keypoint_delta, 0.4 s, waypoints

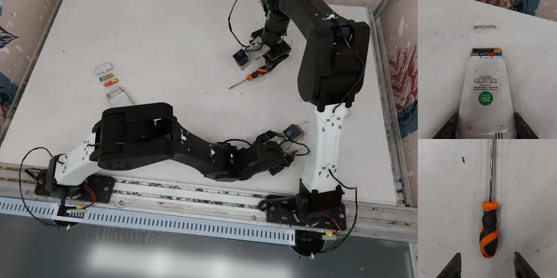R 166 662 519, -3 100 -5, -52 2 85, 53. L 219 707 270, 75 44 49, 54 1 -84, 55. Camera 719, 0 93 38, 100 0 0

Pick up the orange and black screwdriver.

R512539510450492483463492470 L500500500495499509506500491
